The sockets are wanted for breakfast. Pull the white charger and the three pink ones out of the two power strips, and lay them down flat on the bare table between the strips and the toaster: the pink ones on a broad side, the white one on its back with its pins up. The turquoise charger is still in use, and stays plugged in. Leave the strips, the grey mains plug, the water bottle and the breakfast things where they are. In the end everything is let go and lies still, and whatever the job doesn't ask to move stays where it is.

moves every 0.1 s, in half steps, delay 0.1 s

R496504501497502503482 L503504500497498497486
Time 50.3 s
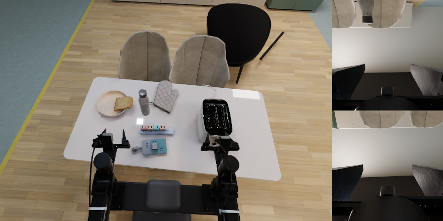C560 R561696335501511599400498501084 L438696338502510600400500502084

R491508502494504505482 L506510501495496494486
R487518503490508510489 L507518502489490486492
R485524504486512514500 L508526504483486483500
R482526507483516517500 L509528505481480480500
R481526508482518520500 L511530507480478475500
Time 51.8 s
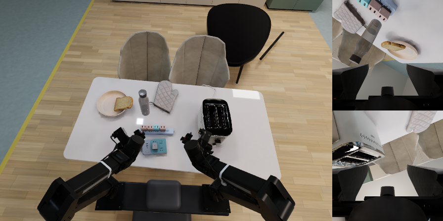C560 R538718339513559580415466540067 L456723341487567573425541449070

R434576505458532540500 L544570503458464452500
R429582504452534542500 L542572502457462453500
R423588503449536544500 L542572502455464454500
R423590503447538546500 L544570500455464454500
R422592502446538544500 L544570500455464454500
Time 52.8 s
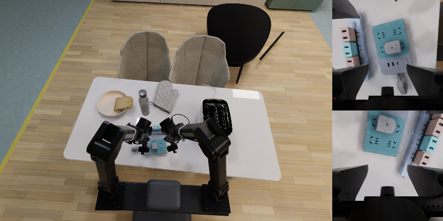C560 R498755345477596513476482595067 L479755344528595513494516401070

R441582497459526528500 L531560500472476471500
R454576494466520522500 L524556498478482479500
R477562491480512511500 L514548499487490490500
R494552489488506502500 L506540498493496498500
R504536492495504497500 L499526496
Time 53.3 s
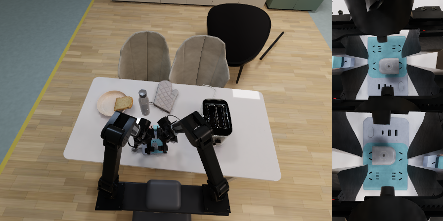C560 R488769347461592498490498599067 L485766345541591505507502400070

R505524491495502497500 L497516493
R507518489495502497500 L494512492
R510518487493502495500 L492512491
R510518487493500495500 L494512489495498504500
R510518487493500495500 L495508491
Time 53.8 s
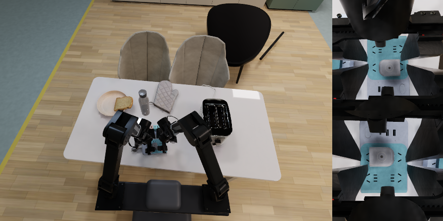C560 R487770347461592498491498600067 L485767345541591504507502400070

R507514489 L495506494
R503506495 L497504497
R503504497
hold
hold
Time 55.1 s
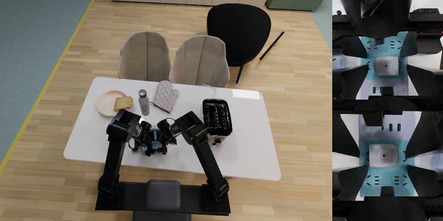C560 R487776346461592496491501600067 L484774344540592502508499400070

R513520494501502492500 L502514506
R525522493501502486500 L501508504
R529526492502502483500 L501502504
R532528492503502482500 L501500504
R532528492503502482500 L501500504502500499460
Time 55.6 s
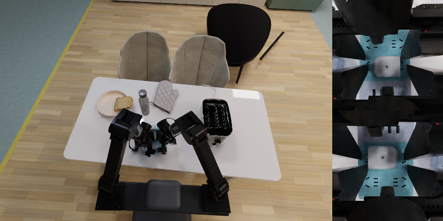C560 R487776346461592496491501600066 L484776344540591503508500400070

R531528493503502482500 L501500502502500499460
R531528493503502482500 L501500502502500499460
R531528493503502482500 L500500500500500500460
R531528493503500482500 L500500500500500500460
R531528493502500483500 L500500500500500500460
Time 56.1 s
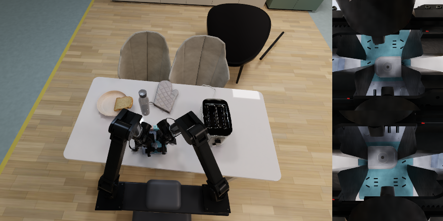C560 R487776346461592496492501600066 L484776344541591503508500400046

R531528493503500482500
R531526493503500482500
R531526493503502482500
R531528493502502483500
R531528493502500483500
R531526493502500483500
R531526493502500483500
R531526493502500483500
R531526493502500483500
R531526493502500483500
R531526493502500483500
R531528493502502483500
R531528493502502483500
R529524494505500483500 L504496502500500497490
R527522496505500483500 L507492502499502496490
R527524496502500483500 L509488505501502494490
R529526494502500483500 L513484507501502492490
R529526494502502483500 L515480506501502492490
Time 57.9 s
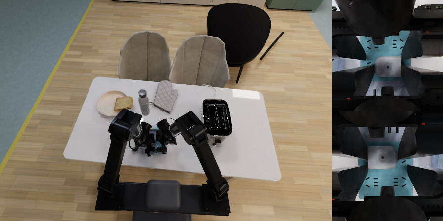C560 R487776346462592496491501600066 L484776344541591503508500400045

R529524494503502485500 L516476507501502492490
R529526494503502485500 L516470507501502492490
R529526494503502485500 L516462507501502489490
R530526496502502483500 L518452506501502489490
R530526496502502483500 L518454506502502490490
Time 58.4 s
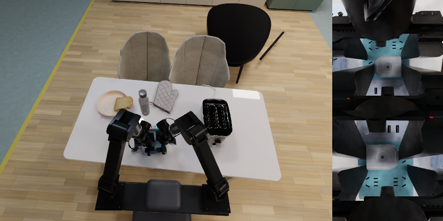C560 R486776346461592496492501600066 L484771345542591503508499400045

R532526495502502483500 L512470506502502493490
R530526496503500485500 L503490497
R530526496503502485500 L502498496
R530524496503502485500 L502496496
R532526495502502483500 L502496499
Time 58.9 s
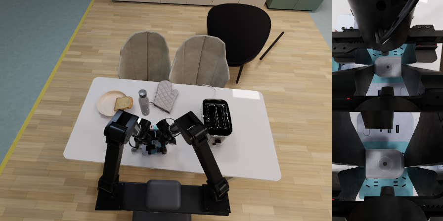C560 R486776346461592496492501600066 L486768346544590504507501400045

R530526496502500483500 L502496499
R530526496502500483500
R530524496503502485500
R530524496503502485500
R530526496503502485500
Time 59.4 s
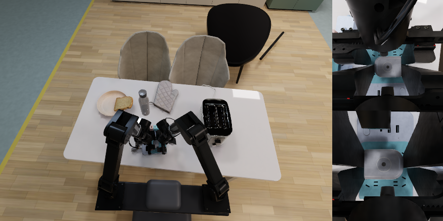C560 R486776346462592496491501600066 L486767345545589503507500400045

R530526496503502485500
R530526496503502485500
R531526493502502483500
R516504497501500492500 L473488496
R498482501500500500500 L448476490503502500490
R513458500 L462472495525518493490
R520434502 L495472497549536484490
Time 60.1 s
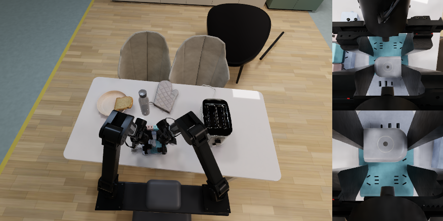C560 R488774346463593496492501600066 L479764344546589506505504400045

R543422514496484521500 L529472510562544478490
R563422521492468538500 L546472522568544476490
R569434524487460547500 L551474525568544476490
R556444519489456550500 L550476521566544477490
R540454508489456547500 L554476518569544477490
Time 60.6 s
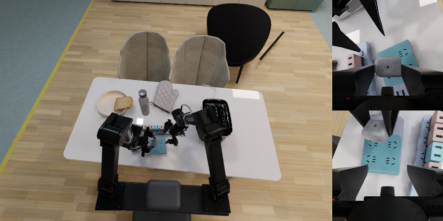C560 R501757354441579482473502596066 L487759345566571525478550416045

R538460503490462542500 L554474518571544476490
R534464501492468538500 L555470517572546475490
R531464503492470535500 L555466517572546475490
R527468501494474531500 L550468514568542476490
R524468498493476529500 L546470509563540479490
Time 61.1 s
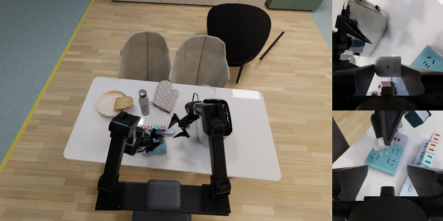C560 R510750357429559463451497587066 L499756349587542528470587461045

R520472499493480526500 L537476504551532484490
R516474497493482523500 L528480500541526487490
R504484492494486518500 L517486499526516491490
R490492485494490515500 L512490498518510493490
R474504477498496510500 L506494498510506497490
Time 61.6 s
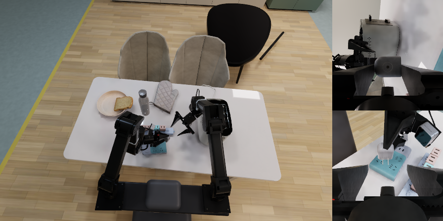C560 R513747357426547451442492581066 L504753350594527521474596489045

R461510475498498507500 L503496495506504498490
R455516477 L502496496
R457516478 L502496496
R465514482 L502496496
R469510487 L502498496
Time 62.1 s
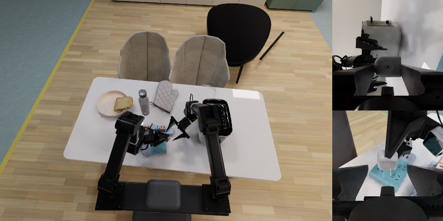C560 R505752351427545450440492580066 L504752350594526521475596492045

R477504493
R483500495
R490494498498502501460
R494492499498502501460
R494492499500502503460
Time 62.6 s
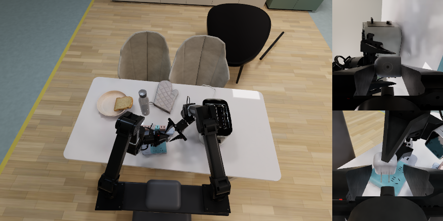C560 R502754349427546450440492580036 L504752350594526521475597492045

R494492502500502503465
R494492502500502503466
R494492502500502503466
R494492502 L500500500500500500525
R494492502 L500500500500500500525
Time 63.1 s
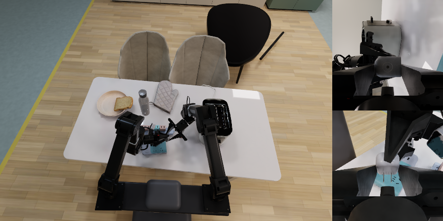C560 R502754350427546450441492580035 L504752350594526521475597493048

R494494502 L500500500500500500521
hold
R503502497
R503502497
R503502497
R503502497 L475496497
L451488491
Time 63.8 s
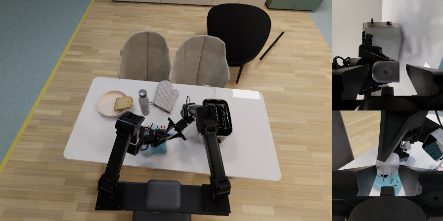C560 R501753350425545451441491581035 L503752349594526521475597492069

R503502500 L434482495494494505500
R504502502502500496490 L428480500486490511500
R518508509509504480490 L445492511474480519484
R531512519515508465490 L465504521466474522484
R543518534524512447490 L481514528461468524491
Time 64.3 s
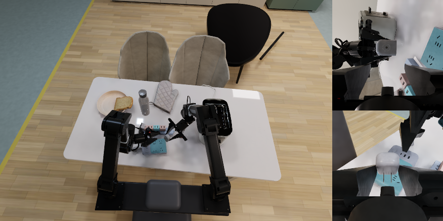C560 R504753350431555453441495581035 L489748351588538529468592477055

R553526540528514436490 L485516533456464525500
R558528543528516430490 L488516536455462527500
R557528541530516429490 L488516536453462528500
R560526539530516429490 L487518534453460528500
R562524542532516428490 L485518533454460529500
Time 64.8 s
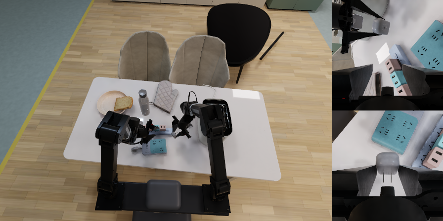C560 R517758357467591474450506586035 L487751361568565534462571441054

R567520544533518429490 L484518531454460529500
R568518543534516428490 L484516531454460529500
R569516544536516430490 L484518528456460528500
R571514543536516430490 L483520527453460528500
R572520542536516430490 L482520522453460528500
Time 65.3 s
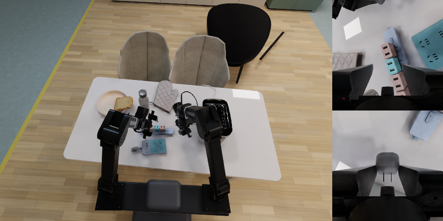C560 R531763365519598498464509593035 L486753371543587526472540413054

R574522540537516428490 L482518522454462529500
R566538539535514435490 L483518517457464527500
R559552537533512442490 L482516512462466526500
R536562525522508464490 L482512507468472521500
R517564517515504483490 L485510504474478519500
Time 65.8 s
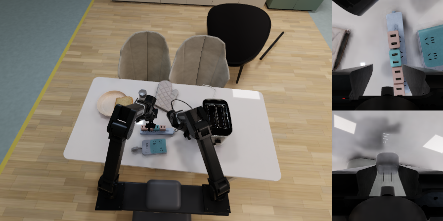C560 R545775370561578512475504597035 L484756379521597509490511401054

R504550515511500494490 L489508499479484515500
R502538512507500497490 L491506495483488511500
R502518512505500496490 L492504491488492507500
R499510506 L492502491494494505500
R498510501 L494502492497496505500
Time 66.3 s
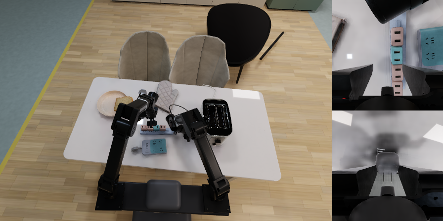C560 R546782372564575515475502597035 L483757380516599501497502400054

R498510501 L495500494497498505500
R498510501 L496500495
R498510501 L496500495
R498510501 L497502497
R497508500
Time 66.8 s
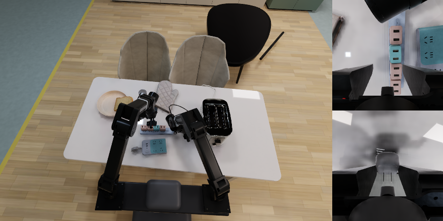C560 R546782372565575515475502597035 L482757379514599500498500400054

R497508500
R497508500
R497508500
R497508500
R497508500
R497508500501500504518
R497508500501500504518
R497508500500500503515
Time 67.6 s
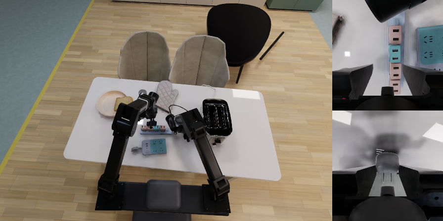C560 R545784373562577516476500597049 L482757379514599500498500400054

R504494499
R505494496
R504494499
R503494500
R497468500
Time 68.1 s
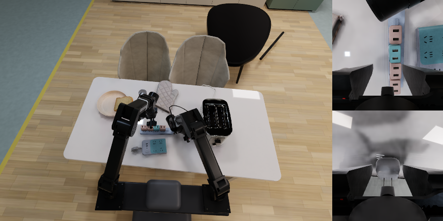C560 R545784372563576515476501597052 L482757379514599500498500400054

R490442500
R460412502501504514500
R435402499501508533500
R412424497496512555515
R402454494491516569515
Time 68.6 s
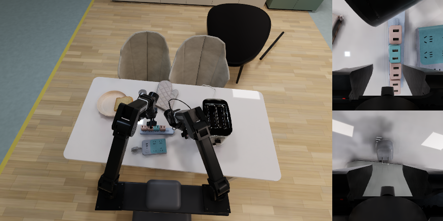C560 R535766372548587513479497598058 L482757379514599500498500400054

R396472492488516577508
R392470497489516578500
R392468503491518577500 L502500499
R391468506493518578500 L506500498
R404496509494516572500 L531500488
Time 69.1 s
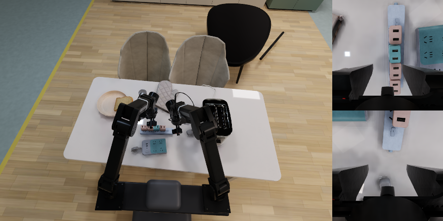C560 R512760371491600501494499600065 L483757379514599500498500400054

R418522510495514566500 L556498477
R456552510496510539500 L565506473
R489566512500506518500 L564512477
R502556512502502506500 L534522488
R502538512 L510530500
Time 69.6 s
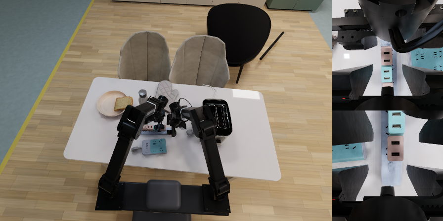C560 R504772371464593498502502600065 L496759373513599499497500400054

R497516513 L498520504
R496502511 L498508504
R494496508
R495496507
R495496507
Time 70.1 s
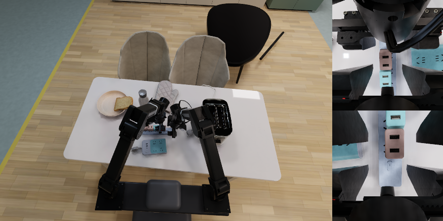C560 R504774372464593499501502600065 L496762374513599499497500400054

R495496507
R497496505
R497498503
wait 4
R498510501 L500514500
R498524501 L503526500
R500536500 L502538499
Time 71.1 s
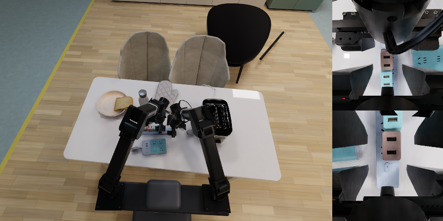C560 R503775373463593500501500600065 L496764374514599500498500400054

R500542497 L504542499
R502534499 L506536501
R500526500 L507530499
R501516502 L506518501
R501512502 L504512499
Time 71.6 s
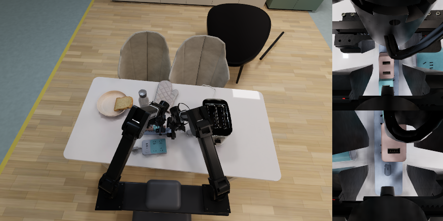C560 R503782373463593500501501600065 L496771374513599500498500400054

R503506500500500500465 L503506500500502497460
R502504499500500500465 L502504499499502498460
R503504497499500498477 L502502496499500498460
R503504497499500498488 L502502496499502498474
R503504497499500498488 L502504496500502500474
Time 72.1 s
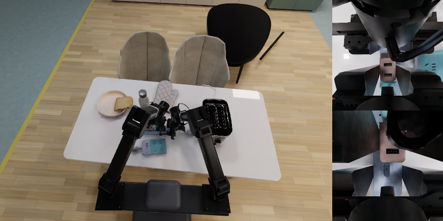C560 R503783373463593500501500600043 L496772375514599500498501400026

R503504497500500500488 L502502496497502500474
R511512494498502494490 L501502494
R521520491498502488490 L502502496
R521520491498502488490 L503498497
R519518492500502490490 L503494500502500499490
R519518492498502488490 L504490502
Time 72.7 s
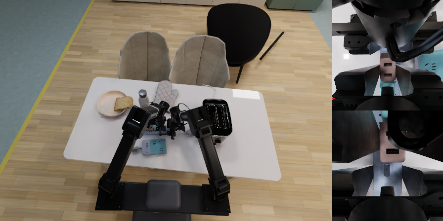C560 R503783373463593500501500600043 L496772375514599500498501400026

R519518492497502490490 L507486505
R519518492497502490490 L507482505500500497490
R519518492500502490490 L508478506
R518518493500502490490 L507472505
R518518493500502490490 L507464505
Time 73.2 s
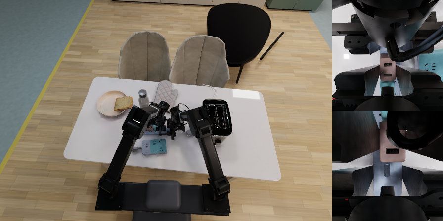C560 R503783373463593500501500600043 L496772375514599500498500400026

R516518492498502491490 L507452505
R516518492497502490490 L507440505
R521518494498502488490 L508446506
R521518494500502490490 L507478505
R521518494500502490490 L499496498
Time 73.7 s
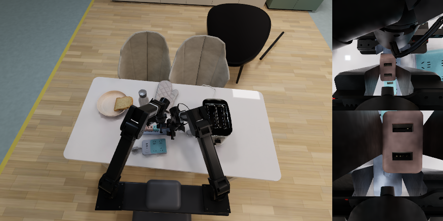C560 R503783373463593500501500600043 L497764375515599501498501400026

R521518494500502490490
R521518494498502488490 L501496502
R521518494498502488490 L501494502
R521518494498502488490 L500494503
R519518495500502490490 L501496504
R519518495500502490490 L501496504
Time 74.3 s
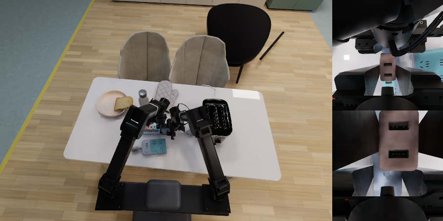C560 R503783373463593500501500600043 L497764375515599500498500400026

R519516495500502490490
R521518494498502488490
R521518494498502488490
R521518494500502490490
R510508497499502496526 L497474515
R500500500500500500526 L494450531502502499490
R496488498497500503518 L492450519504530486490
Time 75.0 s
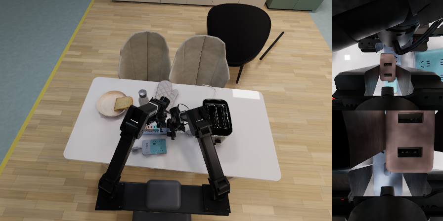C560 R504784374464593501502500600065 L497759378516599501497502400026

R493482495 L492464494508556475490
R492454496 L497488471510572468490
R491424502 L503498466513578466490
R497400500494496521500 L509502467517580463490
R505394491484496534500 L509502467517578463490
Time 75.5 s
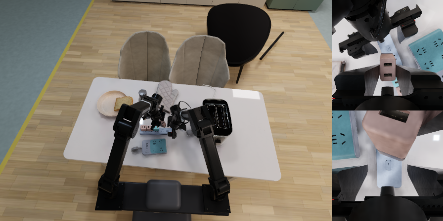C560 R504773373462593499500502600067 L495755373537593494451514414026

R516404479474494547500 L512500467518578462490
R518414475470492552500 L512500464517578461490
R509422477470492555500 L511504463512572464490
R504424479470494552500 L509506464510564468490
R496436480474494544500 L509502472509550472490
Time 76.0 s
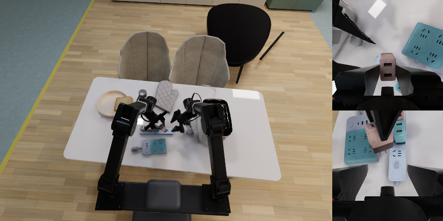C560 R510756370432571479493522597067 L497755365553582477420539454026

R493444482479496538500 L508502478507542477490
R483462483484496528500 L506502485505526483490
R475476485489498522500 L504502489502516490490
R463494486493500513500 L503500495501508494490
R453506487498502510500 L502502496
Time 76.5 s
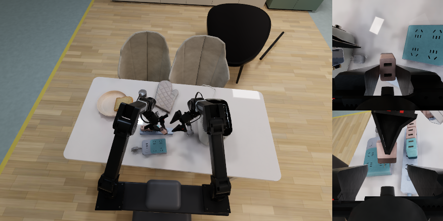C560 R507751366422556470486531594067 L497755363555577470417549473026

R449512488498502507500 L503502497
R450514489499502506500 L503502497
R458510493499502506500 L503502497
R464506493498504507500
R472498497498504507500
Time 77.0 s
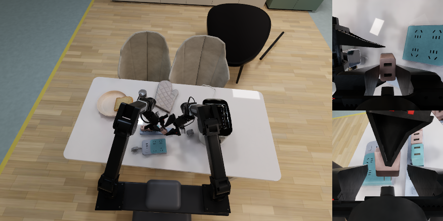C560 R498757363422556470486530594067 L497755362556577469417549473026

R479494499498502507500
R486490501498502504460
R490488500497502505460
R491486502498502504460
R493486503499502506461
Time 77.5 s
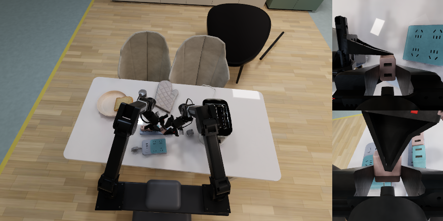C560 R497758362422555470486531594040 L497755362556577469418550473026

R493486503499502506461
R493486503499502506461
R494486502 L502500499499498498528
R494486502 L502500499499498498528
R494488502 L500500500500500500523
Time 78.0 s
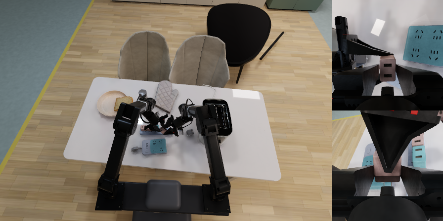C560 R496756363421554471486531594040 L498755362557576468418550472048

L500500503501500502505
hold
hold
hold
L485482510
L471464516
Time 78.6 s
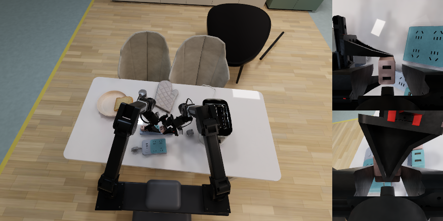C560 R496756362420553471486531594040 L497755362557576469418550472053

R503502500500498497490 L446446526497486505500
R505502503502498496490 L430440531493474511500
R524508514506500479490 L432466527488454520500
R542516523512500464490 L443494518483442524500
R564520538518502446490 L455516514482436525500
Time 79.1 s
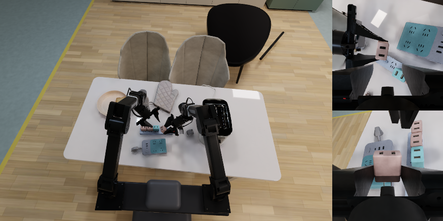C560 R499757364427562472488528595040 L484746369555580478423539449053

R579524547521502434490 L460520517483434527500
R587526550523504427490 L458520521483432527500
R589526549525504426490 L455520521483430527500
R586526549525502426490 L455520518483430527500
R586526551525502426490 L454520517484430528500
